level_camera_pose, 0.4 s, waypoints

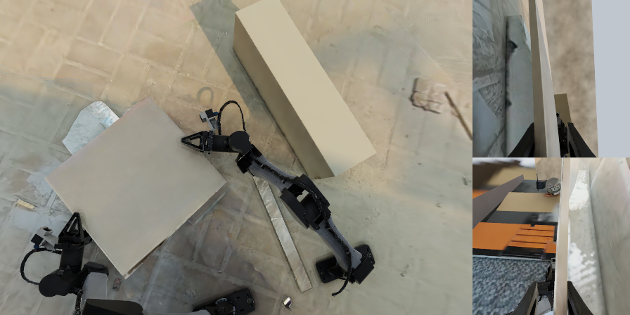R -135 798 179, -100 -7 4, -7 100 3, 31. L -457 798 -60, 8 -3 100, 11 -99 -3, 31. Camera 890, 4 99 16, 100 -4 0
R466699295400493504493600503031 L386699235508497600511401497031

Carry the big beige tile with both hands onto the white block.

R466704295400502505502600498046 L386704234505501600496400501046
